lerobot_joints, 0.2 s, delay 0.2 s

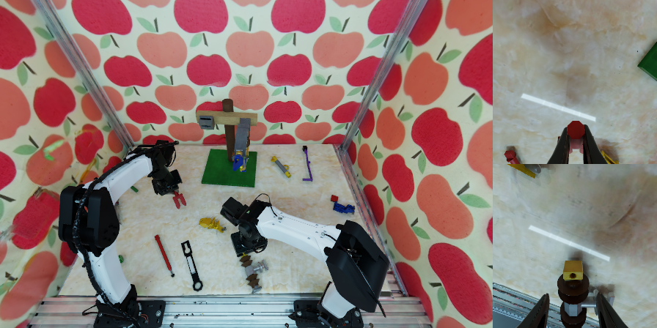R joints 52 95 66 -57 -7 31, 172 -51 73, -4 12 -99, 36 -93 -13, 48. L joints -9 114 92 -61 2 -35, 400 238 89, 13 -6 -99, 44 -89 11, 14. Camera -59 -56 798, 65 0 -76, 0 -100 0
{"right_j1.pos": 52.4, "right_j2.pos": 95.5, "right_j3.pos": 66.2, "right_j4.pos": -56.7, "right_j5.pos": -6.6, "right_j6.pos": 30.7, "right_grip.pos": 51, "left_j1.pos": -8.8, "left_j2.pos": 114.0, "left_j3.pos": 91.7, "left_j4.pos": -60.8, "left_j5.pos": 2.4, "left_j6.pos": -35.5, "left_grip.pos": 15}

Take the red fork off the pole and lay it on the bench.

{"right_j1.pos": 52.4, "right_j2.pos": 95.5, "right_j3.pos": 66.2, "right_j4.pos": -56.7, "right_j5.pos": -6.6, "right_j6.pos": 30.7, "right_grip.pos": 51, "left_j1.pos": -6.0, "left_j2.pos": 119.8, "left_j3.pos": 91.4, "left_j4.pos": -69.3, "left_j5.pos": 6.3, "left_j6.pos": -39.6, "left_grip.pos": 0}
